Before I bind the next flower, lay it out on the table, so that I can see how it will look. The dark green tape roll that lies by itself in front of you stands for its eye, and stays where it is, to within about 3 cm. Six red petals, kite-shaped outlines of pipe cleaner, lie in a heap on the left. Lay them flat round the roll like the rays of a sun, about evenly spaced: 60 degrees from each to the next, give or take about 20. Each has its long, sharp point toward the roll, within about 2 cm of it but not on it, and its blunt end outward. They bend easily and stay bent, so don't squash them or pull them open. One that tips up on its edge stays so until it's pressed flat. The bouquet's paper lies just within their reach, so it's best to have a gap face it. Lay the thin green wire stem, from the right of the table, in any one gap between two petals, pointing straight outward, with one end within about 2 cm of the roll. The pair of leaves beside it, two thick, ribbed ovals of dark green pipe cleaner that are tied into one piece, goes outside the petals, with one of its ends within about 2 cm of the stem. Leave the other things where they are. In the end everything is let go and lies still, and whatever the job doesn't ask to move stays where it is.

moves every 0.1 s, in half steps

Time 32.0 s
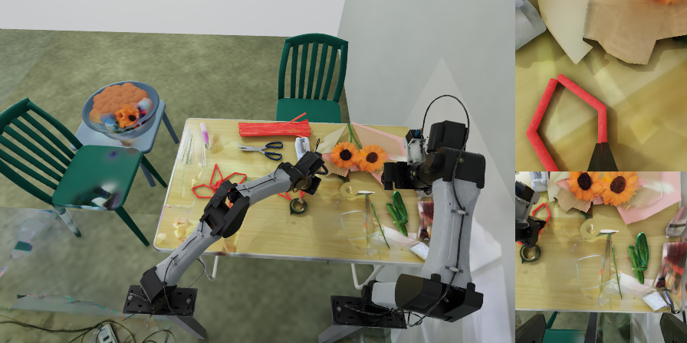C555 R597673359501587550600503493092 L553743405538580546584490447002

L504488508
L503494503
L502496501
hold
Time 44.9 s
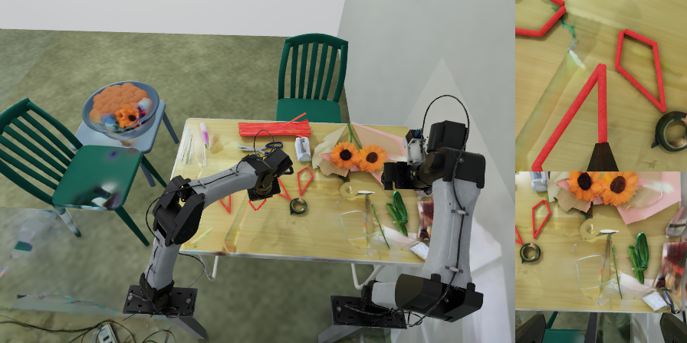C555 R597673359501587550600503493092 L511724383503594535597489522002

L539494468510502509499
L538500468509500511499
L543498465511500512499
L552496462513502512499
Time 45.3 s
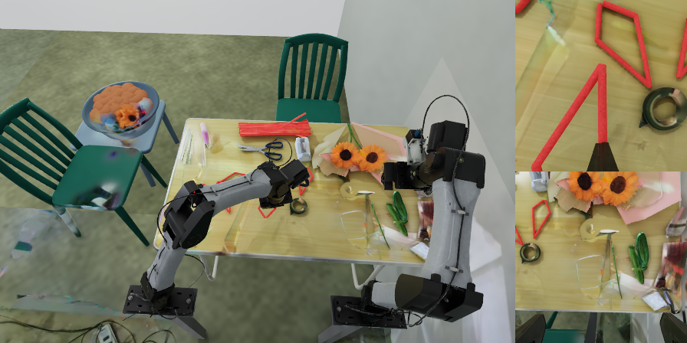C555 R597673359501587550600503493092 L519725375499593536598494518002

L541496469512502510499
L541496469512502508499
L544496468512502510499
L552496462513502511499
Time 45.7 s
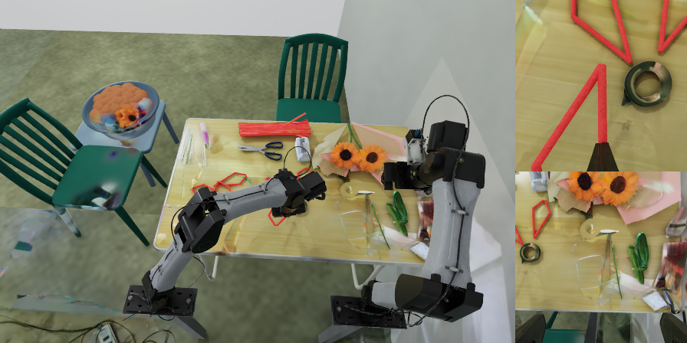C555 R597673359501587550600503493092 L528725368496593538599498514002

L541498469512502508499
L539512468512504508499
L538522468513504511499
L541534465513504511499
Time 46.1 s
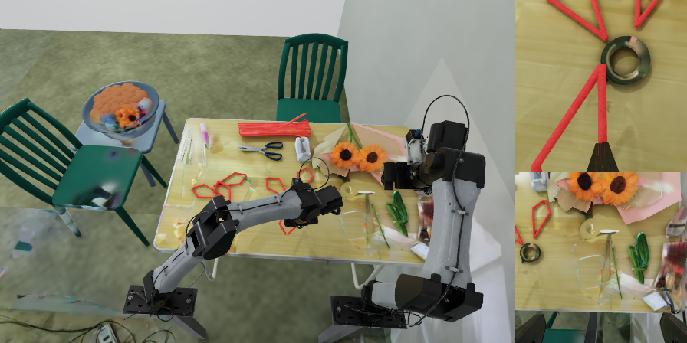C555 R597673359501587550600503493092 L536728361495591540599501510002

L528526471512502510499
L514530483512502508499
L505530497515502507499
L499534502514504509499
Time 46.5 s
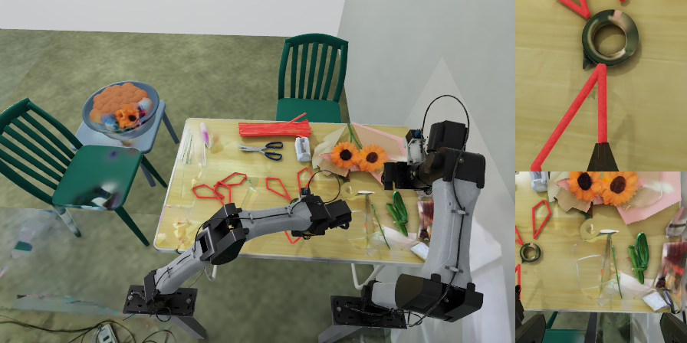C555 R597673359501587550600503493092 L541732357495590543600502507002

L490544499511504512499
L487548494508504513499
L485540493508504513499
L484532497508504513499
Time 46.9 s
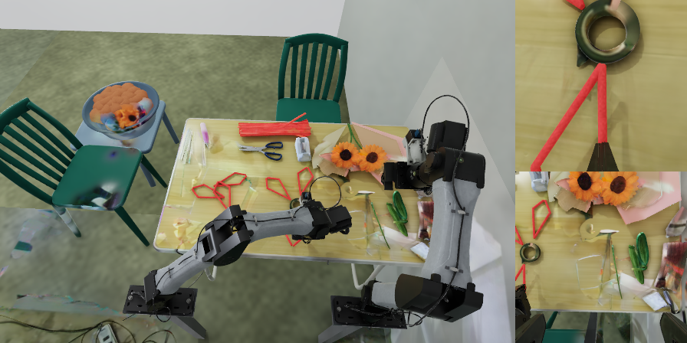C555 R597673359501587550600503493092 L541737356493589544600504506002

L484528499508504513499
L484530499508504513499
L484534499508506513499
L482534498508506513499
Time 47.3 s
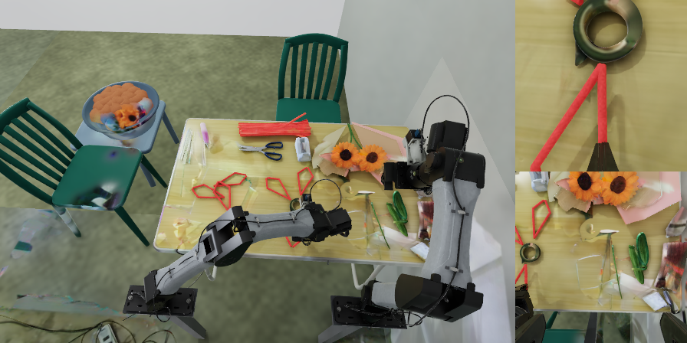C555 R597673359501587550600503493092 L541740356492589545600506506002

L482528498508506513499
L484520499509506511499
L485516500507506511499
L484514499507504511499
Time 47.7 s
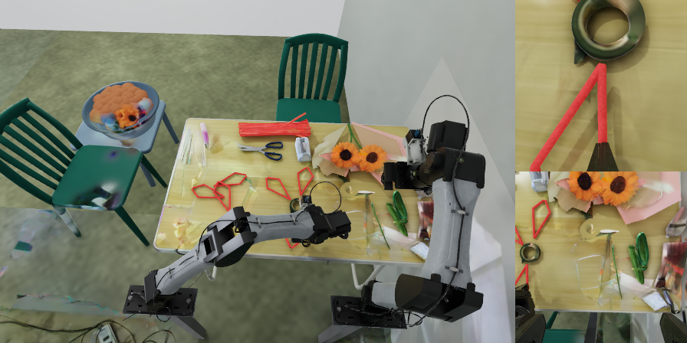C555 R597673359501587550600503493092 L541741356492588546600506505002

L484512499507504511499
L485512500505504510499
L489510501504504508499
L493506502503502505499
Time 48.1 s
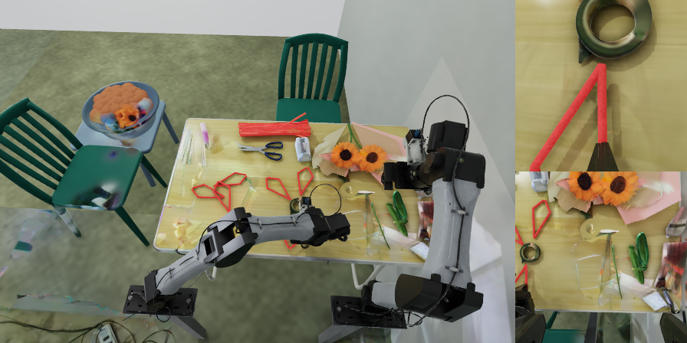C555 R597673359501587550600503493092 L539742356490587548599510504002

L495504503
hold
hold
hold
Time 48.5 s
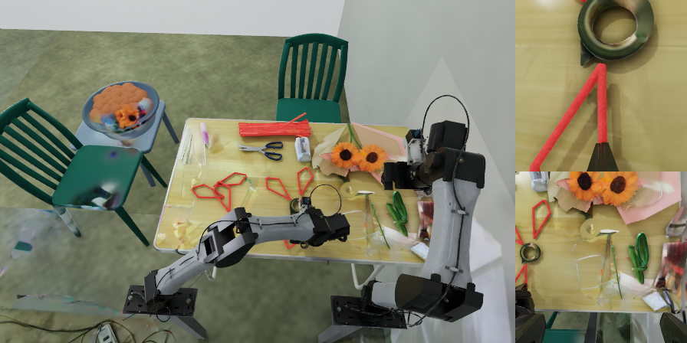C555 R597673359501587550600503493092 L539743356489587549599511504002

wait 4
L499502496
L498506493
L496510492499500502499
L498512493499500502499
L501510496
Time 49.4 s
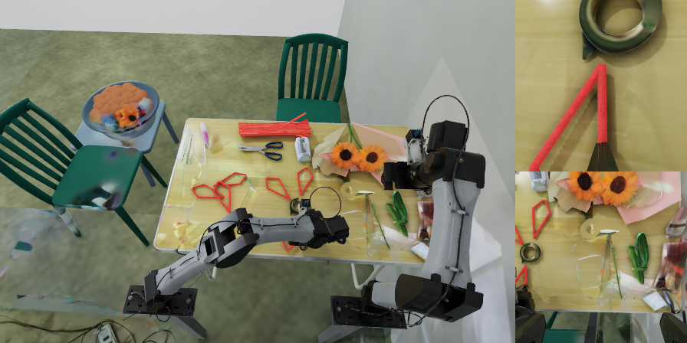C555 R597673359501587550600503493092 L538744355487587548599513503002

L501510498
L502506501500500500521
L502502501500500500521
L504500499499500497513
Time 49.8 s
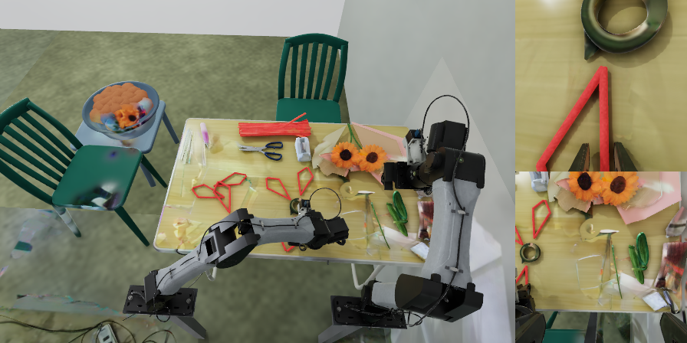C555 R597673359501587550600503493092 L537745355486586549599514503021

L505502497
L505502497
L505502497
L509486499498500493500
L513470500499500489500
L516444501500500485500
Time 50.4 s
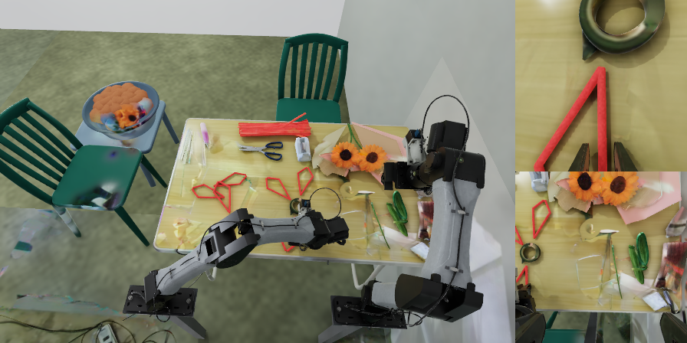C555 R597673359501587550600503493092 L537745355487586549599514503021

L520418502502500480500
L495402517502500480500
L468388534504498480500
L444400543505496483500
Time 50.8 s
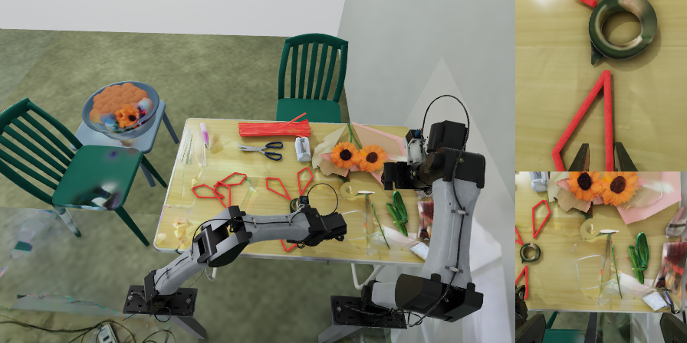C555 R597673359501587550600503493092 L535738356492587549600508502021

L430422555507490485500
L422444555507486492500
L442454538504490493500
L444456537507486492500
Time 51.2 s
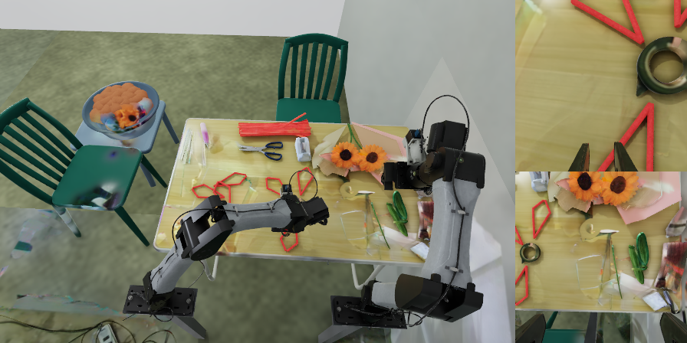C555 R597673359501587550600503493092 L524734363490586549599506509021

L439454541510484488500
L426454548512478487500
L439454541512480489500
L438454543514480490500
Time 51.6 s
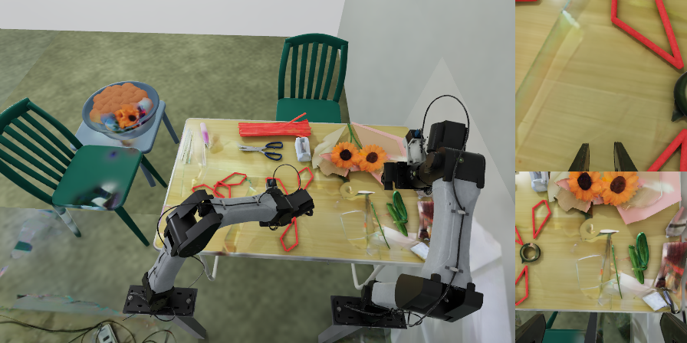C555 R597673359501587550600503493092 L514733369488586550598504517021

L435458546516478490500
L420458552516472490500
L435456545516476490500
L436456543518476491500
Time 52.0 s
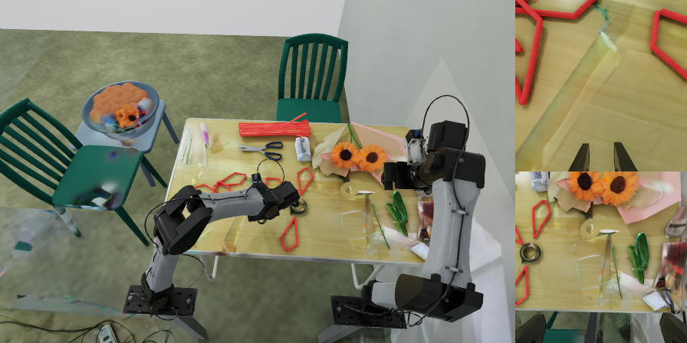C555 R597673359501587550600503493092 L504733375484585551596502527021

L431458545518476491500
L418460552518472491500
L434460544517476493500
L434462542517478493500
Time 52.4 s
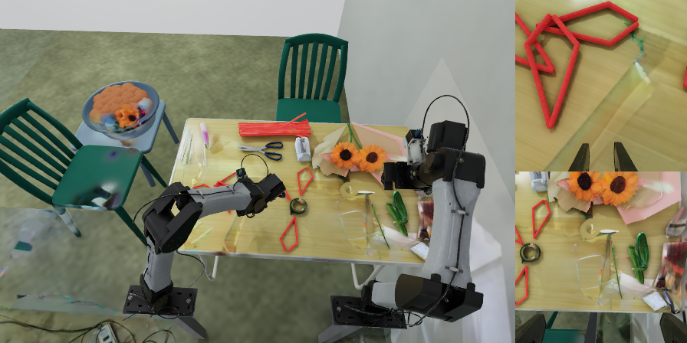C555 R597673359501587550600503493092 L493733381480583552593498537021

L430464543517476493500
L416466547516472495500
L432464541516476495500
L443472534518478495500
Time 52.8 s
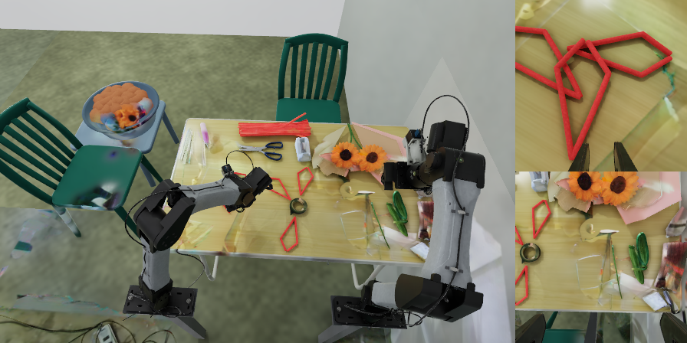C555 R597673359501587550600503493092 L483734387476581553588496547021

L449480528518480495500
L448484525516480497500
L450480524515480499500
L460476521514482496500
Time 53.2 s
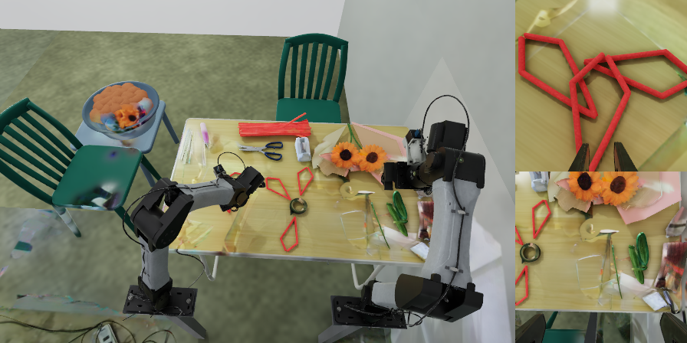C555 R597673359501587550600503493092 L477736390472580554585494553021

L469476519514484496500
L474478515514484496500
L481482513513484498500
L482486509513484498500
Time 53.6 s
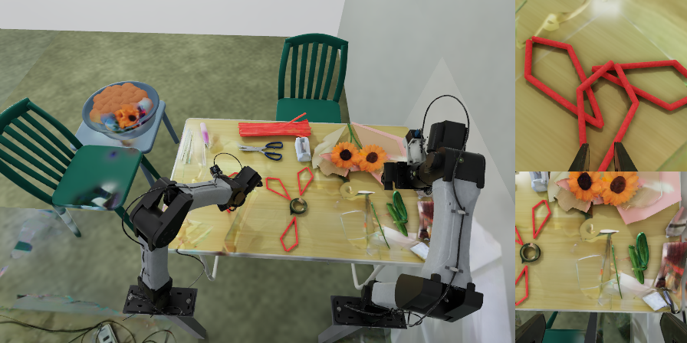C555 R597673359501587550600503493092 L474737391470579554582492557021

L482492509513484498500
L481498507511484499500
L482498505508486501500
L484496505508488501500
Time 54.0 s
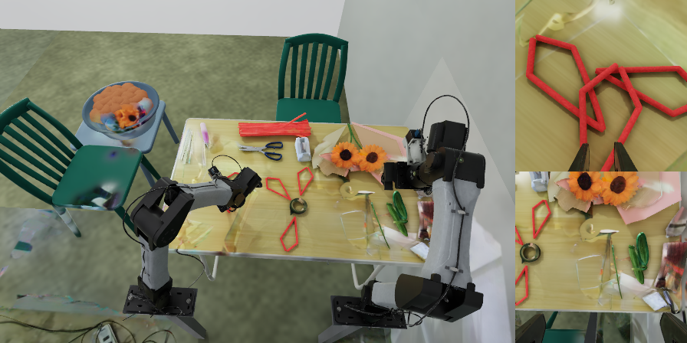C555 R597673359501587550600503493092 L474738391469578555579489560021

L486492506508490502500
L487490507506492502500
L487490507506492502500
L489488507506494502500
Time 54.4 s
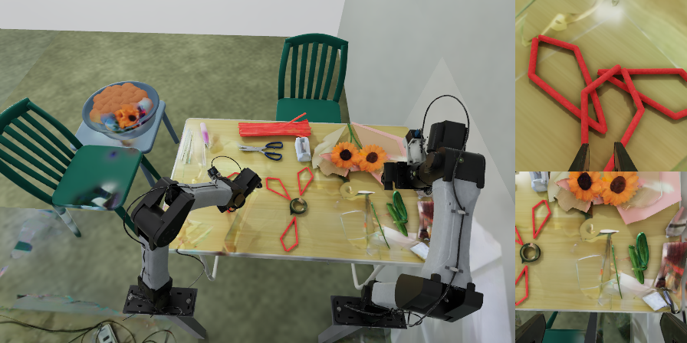C555 R597673359501587550600503493092 L473738391468577555578489561021

L490490505506494502500
L492492504
L494492505
L497494503
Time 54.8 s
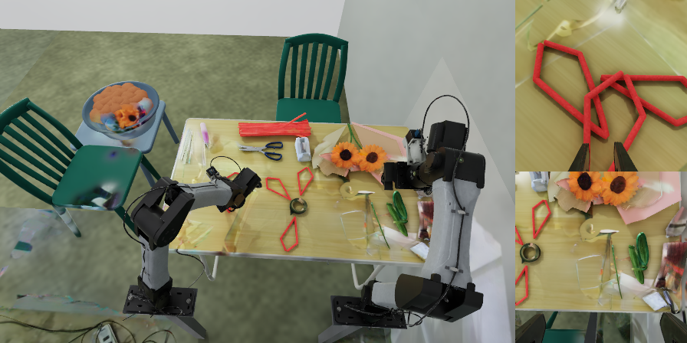C555 R597673359501587550600503493092 L472737392466575556577488563021

L499496502
L502496501
L502496501
L502496501
L502496501
L502496501
L502496501
L502496501
L502496501
L502496501
L499508497497500501500
L497518497495500503500
L494526494492500504500
L494530494492500506500
L492536491489500507500
L492540491489500507500
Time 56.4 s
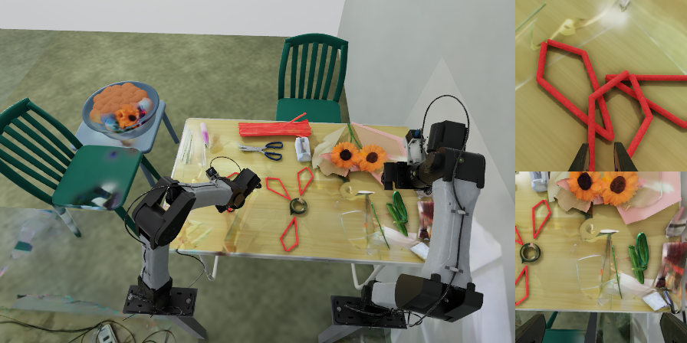C555 R597673359501587550600503493092 L471739391464576555577491563021

L492538491489500507500
L494536492492500506500
L494534494492500506500
L494530494492500504500
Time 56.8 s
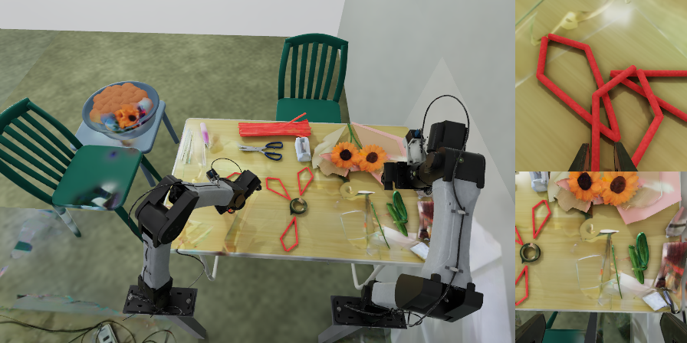C555 R597673359501587550600503493092 L471741391463576553577494563021

L495526494494500505500
L495522494494500505500
L497522495494500505500
L497522495495500503500
L497522495495500503500
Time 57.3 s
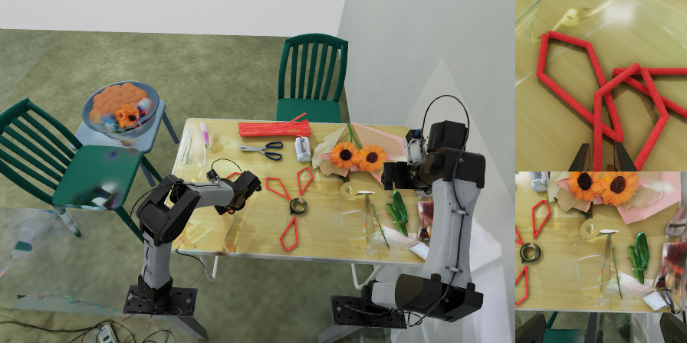C555 R597673359501587550600503493092 L470743391462577552577495563021

L499516497
L499510497
L500506500
hold
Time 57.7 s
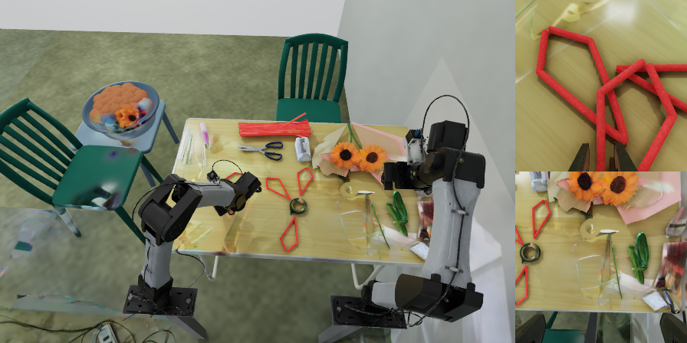C555 R597673359501587550600503493092 L470744390461577551577497563021

hold
hold
hold
hold
hold
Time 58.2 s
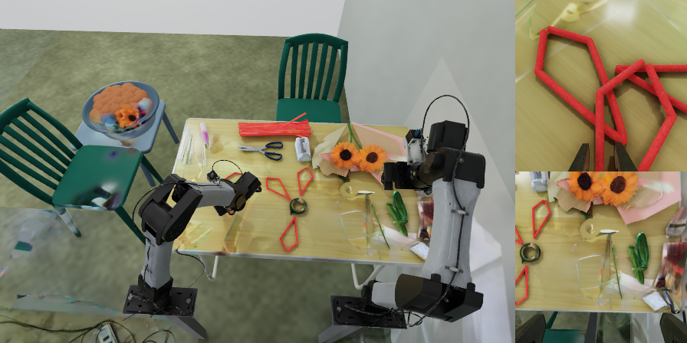C555 R597673359501587550600503493092 L470744390462577551577496563021

L501502498498500499479
L501500498500500500479
L501500498500500500495
hold
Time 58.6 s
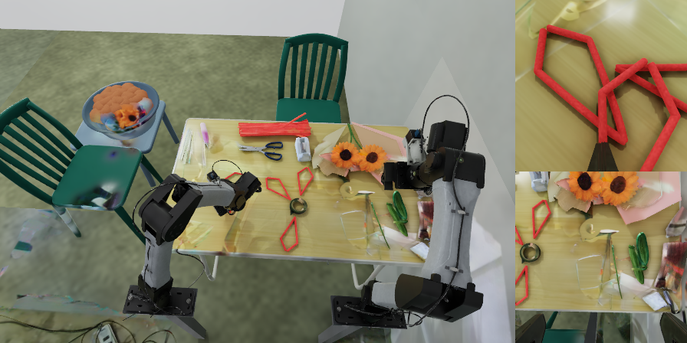C555 R597673359501587550600503493092 L470744390462577551577496563002

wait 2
L502490501503500499499
L503480503503500497499
L508462509509500492499
L511444512514500490499
L524418516512510489499
L536398518509520490499
L564404518506532494499
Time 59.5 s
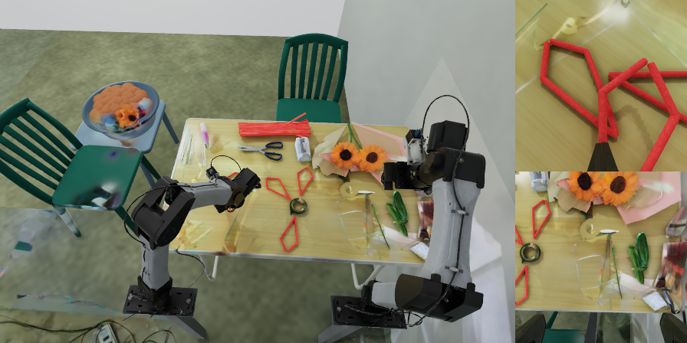C555 R597673359501587550600503493092 L472737391466577554579493561002

L587414523506538494499
L589430518504538495499
L593442511503540497499
L596452509503542499499
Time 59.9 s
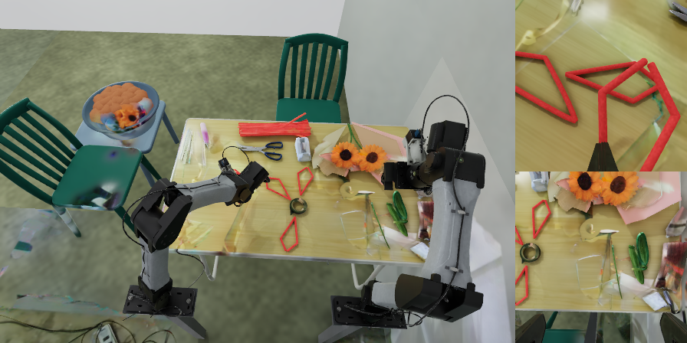C555 R597673359501587550600503493092 L483729393477577560588491546002

L592458508502540501499
L596468508500542500499
L599476506499542502499
L595478505499540502499
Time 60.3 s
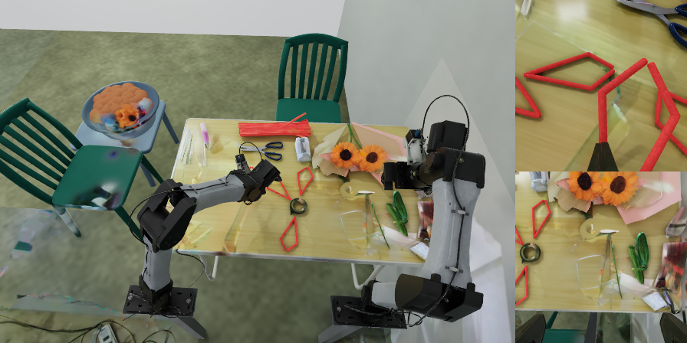C555 R597673359501587550600503493092 L496726393488577562595492529002

L601476505500542500499
L604472508501542498499
L599474506501540498499
L601474505502542501499
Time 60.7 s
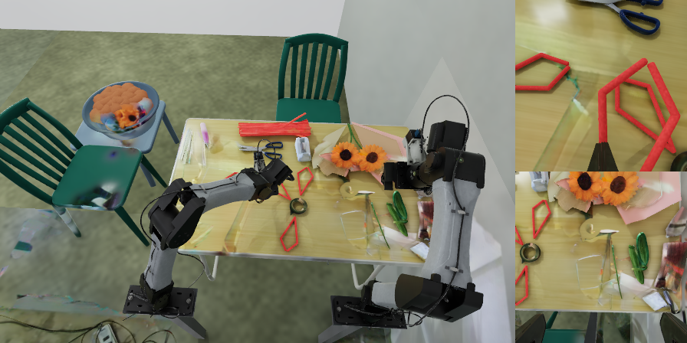C555 R597673359501587550600503493092 L509725393499578563599492511002

L604474502502544501499
L598474502502542501499
L601474500502542501499
L602472501500544500499
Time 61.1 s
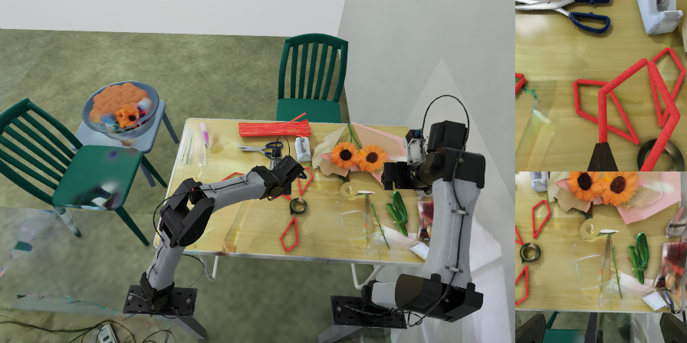C555 R597673359501587550600503493092 L522723394510578562599493493002

L595474497500542500499
L599476494500544500499
L602476495501546503499
L597478493501542503499
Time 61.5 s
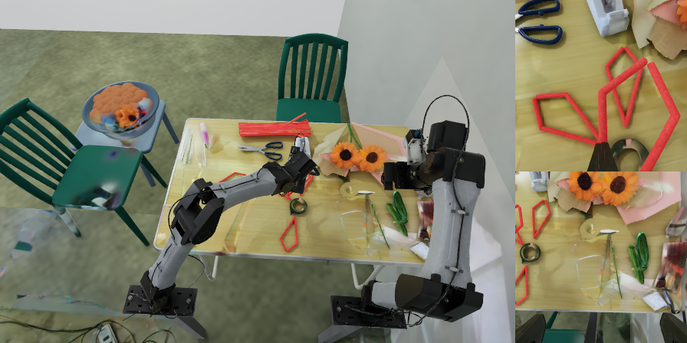C555 R597673359501587550600503493092 L535722395520579558597494475002

L599478492502544501499
L601476492502546501499
L597476493502542501499
L594488482502548501499
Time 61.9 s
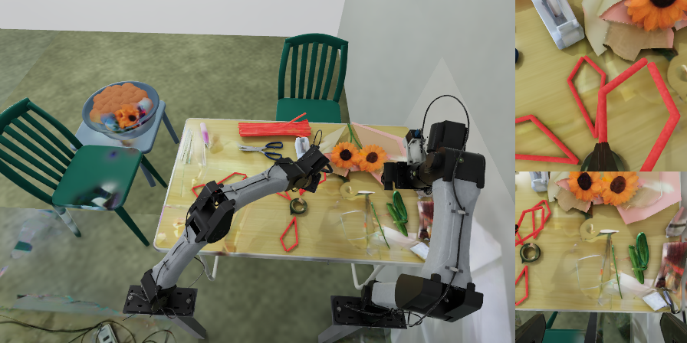C555 R597673359501587550600503493092 L548721395530579553590495457002

L595500471503554499499
L583528470500556500499
L572550472500554500499
L559550481502548501499
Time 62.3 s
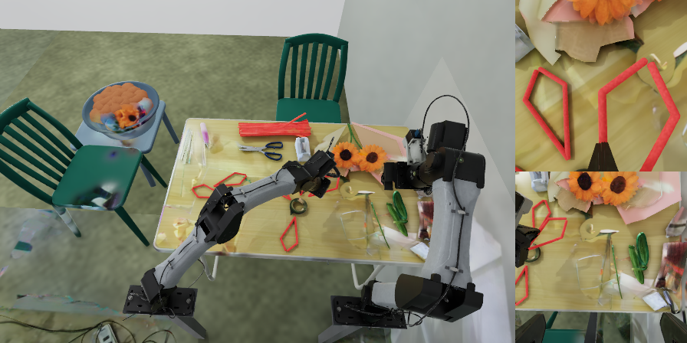C555 R597673359501587550600503493092 L557728392540580545578495438002

L547546485502544501499
L538536491503538499499
L535524496503534497499
L531518495503530497499
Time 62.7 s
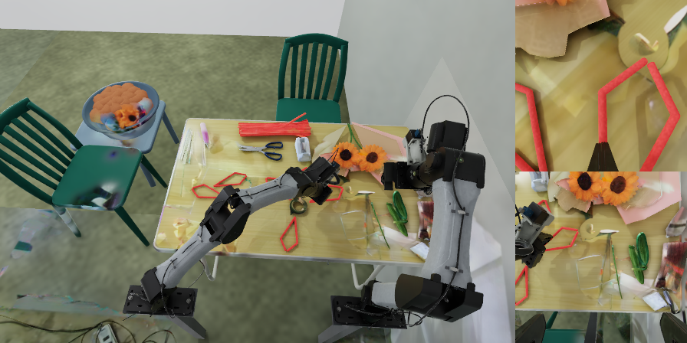C555 R597673359501587550600503493092 L561738390545581538567497426002

L527512500504526495499
L522500503504520493499
L517496505502518494499
L514500502501518496499
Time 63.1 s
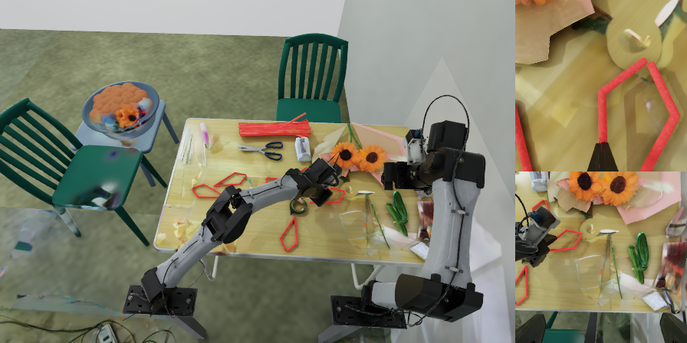C555 R597673359501587550600503493092 L562740391548580534561497421002

L514506502501520496499
L514508502501520496499
L516504503502520494499
L516498503502516494499
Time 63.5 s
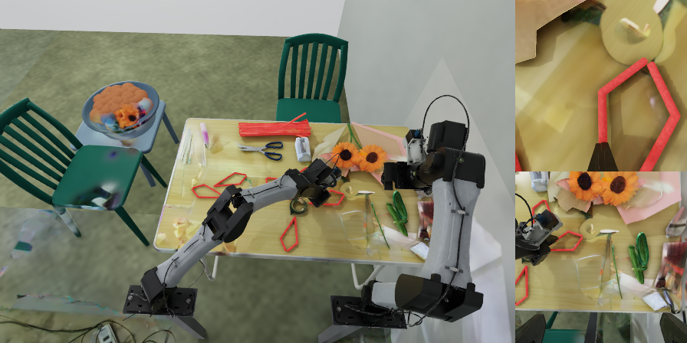C555 R597673359501587550600503493092 L562744391550581531556497417002

L516492501504512495499
L516488501504508495499
L516486501502506494499
L515486500502506494499
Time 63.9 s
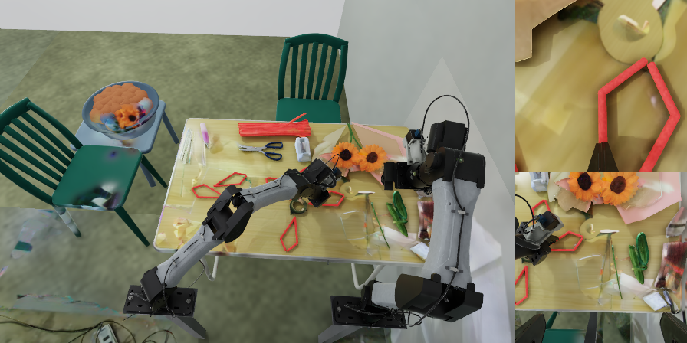C555 R597673359501587550600503493092 L562744391550581530555497416002

L515486500502506494499
L513486500502506494499
L510488501501504496499
L506492502
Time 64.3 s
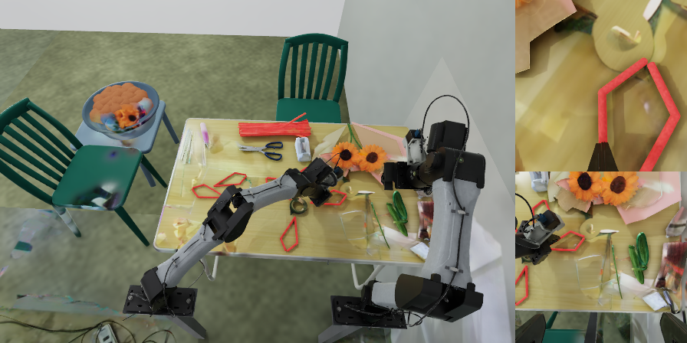C555 R597673359501587550600503493092 L564742391553579529552496415002

hold
L496504499
L496506499
L496508499
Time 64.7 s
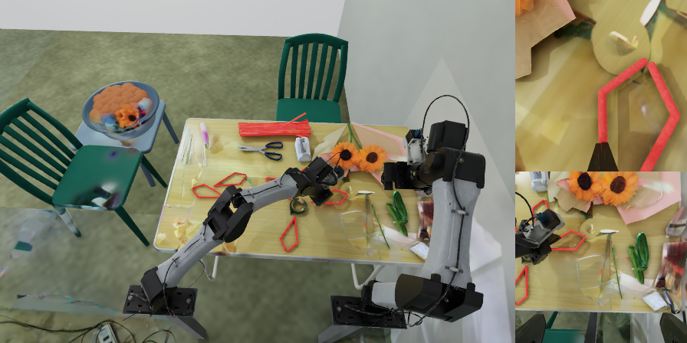C555 R597673359501587550600503493092 L564742391553579529552496415002

L496506499
hold
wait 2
L498506499
L498512499
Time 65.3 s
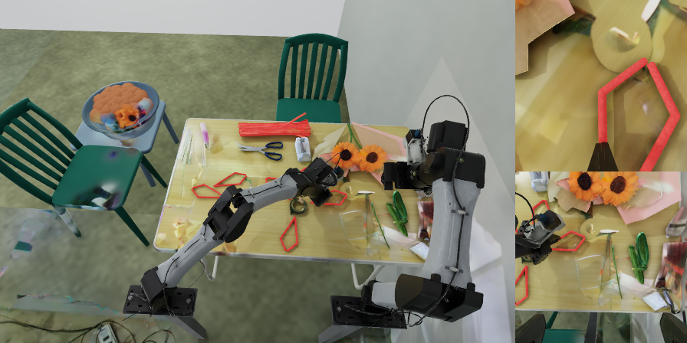C555 R597673359501587550600503493092 L564743391553579529552496415002

L498516499499500502499
L495522496
L495522496496500505521
L495520496498500506521
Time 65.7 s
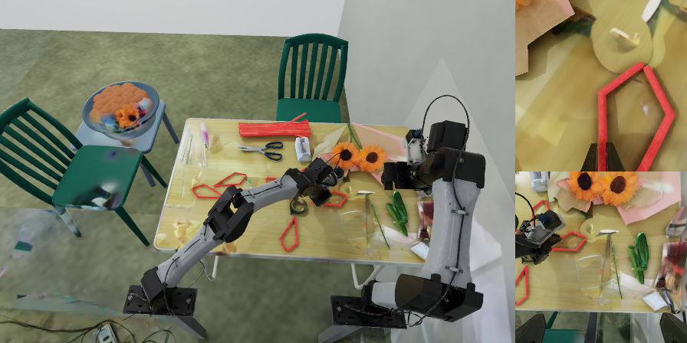C555 R597673359501587550600503493092 L564744391553580529552496415015

L497516497499500504513
L500504500
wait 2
L503484503503500497500
L505468504504500495500
L508442507507500492500
L510416507508498488500
L484406510508498488500
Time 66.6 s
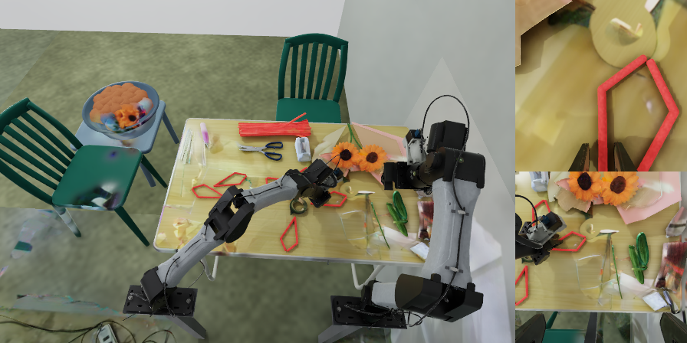C555 R597673359501587550600503493092 L564745391552580528552496415021

L457394511508498488500
L454400513508500488500
L441414513507502492500
L429440505503506499500
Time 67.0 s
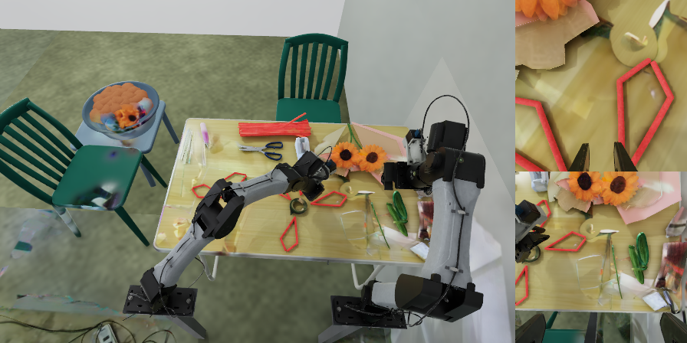C555 R597673359501587550600503493092 L556735393554578531553497415021

L415456496499510504500
L442456498500508500500
L442454498503512499500
L433456491499514502500
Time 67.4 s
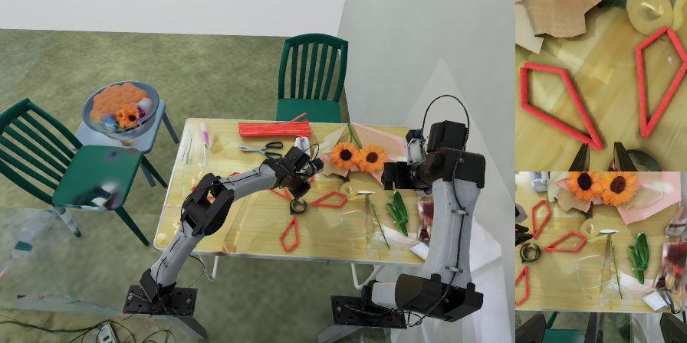C555 R597673359501587550600503493092 L544735394551581528550498414021

L419458491499516504500
L440456496502514501500
L439458495502514501500
L432466489501516504500
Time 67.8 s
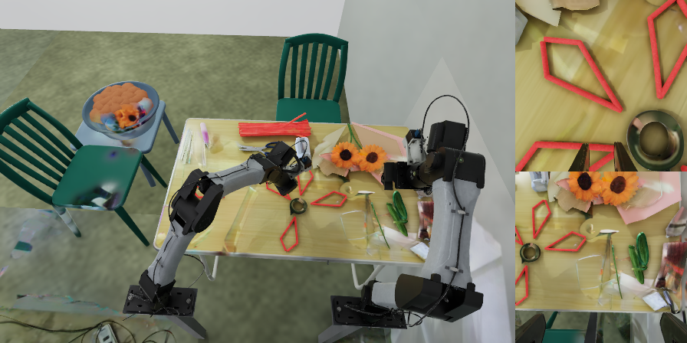C555 R597673359501587550600503493092 L532733395549584524546498411021

L418470487498518506500
L439466493501514503500
L437464495501514503500
L432468489501516504500
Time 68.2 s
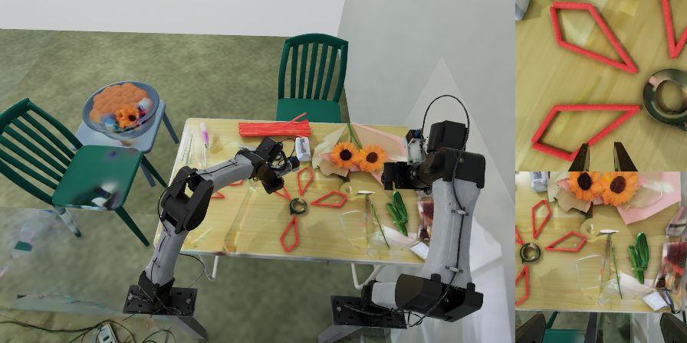C555 R597673359501587550600503493092 L520733395546587519541499409021

L418470487500518506500
L439468493504514501500
L439468493504516501500
L433472487501518504500
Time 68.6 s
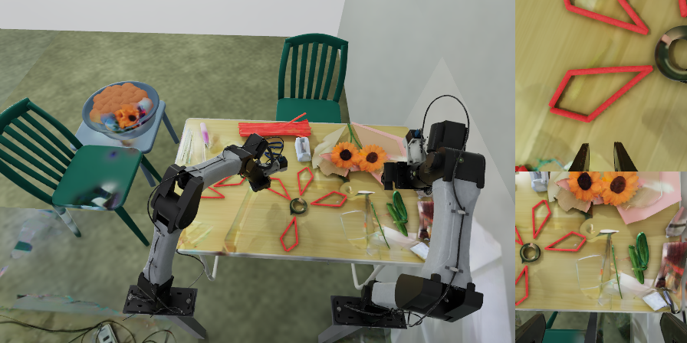C555 R597673359501587550600503493092 L509732396542589516536500407021

L418474487500518506500
L440472491504514501500
L440472491504516501500
L433472487503518505500
